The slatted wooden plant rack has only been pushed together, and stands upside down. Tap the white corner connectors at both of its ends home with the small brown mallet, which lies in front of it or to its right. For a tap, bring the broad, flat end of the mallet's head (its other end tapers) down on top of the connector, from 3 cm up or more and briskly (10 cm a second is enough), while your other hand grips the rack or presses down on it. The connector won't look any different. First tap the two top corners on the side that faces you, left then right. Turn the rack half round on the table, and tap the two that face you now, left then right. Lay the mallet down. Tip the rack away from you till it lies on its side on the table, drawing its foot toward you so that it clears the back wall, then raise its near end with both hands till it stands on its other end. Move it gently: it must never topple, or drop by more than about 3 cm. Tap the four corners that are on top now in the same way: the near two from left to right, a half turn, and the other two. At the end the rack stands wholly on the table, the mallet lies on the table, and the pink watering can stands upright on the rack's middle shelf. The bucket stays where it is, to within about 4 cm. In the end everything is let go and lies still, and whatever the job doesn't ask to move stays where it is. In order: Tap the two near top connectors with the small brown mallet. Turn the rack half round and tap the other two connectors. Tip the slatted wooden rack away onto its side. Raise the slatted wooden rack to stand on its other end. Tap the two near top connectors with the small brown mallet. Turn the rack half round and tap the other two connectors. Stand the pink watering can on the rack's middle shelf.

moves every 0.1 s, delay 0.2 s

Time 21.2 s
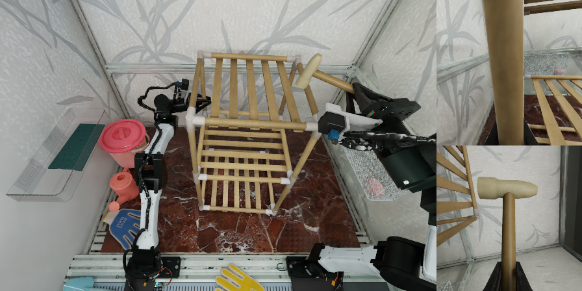C551 R567564338482485597512402487014 L493638421599487509509502400016

L506500506497497497490
L506500505497498497490
L504500506497497497490
L501499507498497497490
L498499508498496497490
L496498508498496498490
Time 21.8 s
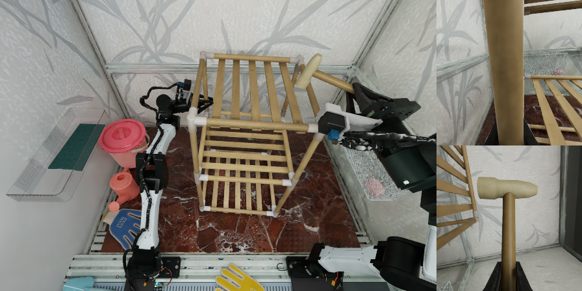C551 R567564338482485597512402487014 L496638421599487507507501400016

L495497507499496498490
L495497507499496498490
L496497507499496498490
L498498503499498499490
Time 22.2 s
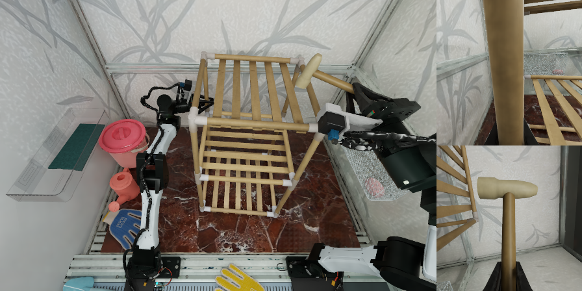C551 R567564338482485597512402487014 L496639421599487507508501400016

L500499500500500500490
L500499500500500500540
L500499500500500500540
L500500499500501500540
L500504495500504503515
L500506493499505504509
L500509495498505504500
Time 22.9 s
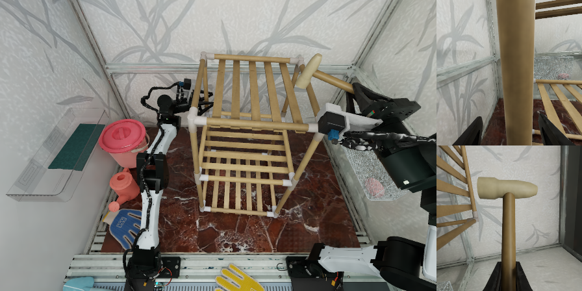C551 R567564338482485597512402487014 L496636422598483512512502401062

L500511496497504504500
L500509497498503503500
L499508499498502502500
L493507499498499501500
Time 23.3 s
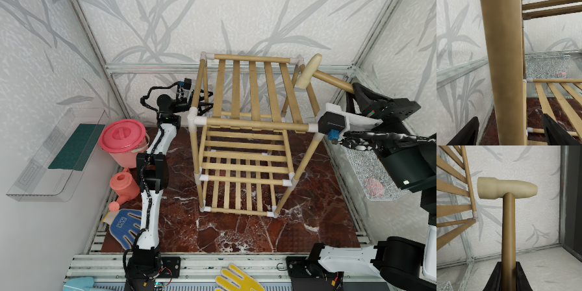C551 R567564338482485597512402487014 L496636421598485509509503400067

L487507499498496500500
L476506496497491500500
L464496492501486499500
L455484488506483499500
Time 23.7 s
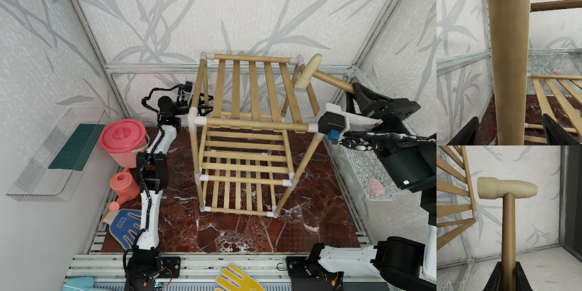C551 R567564338482485597512402487014 L495642421599488509508496400067

L453479487508481498500
L465477483510480497500
L477479479510479495500
L486477472511477495500
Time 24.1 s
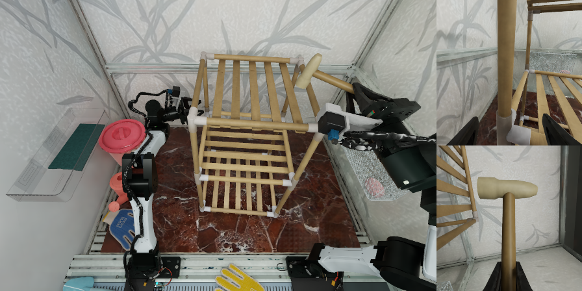C551 R567564338482485597512402487014 L482643417597488523522492403067

L491473467513474495500
L490472462513472496500
L490473460514470497500
L487478458512469497495
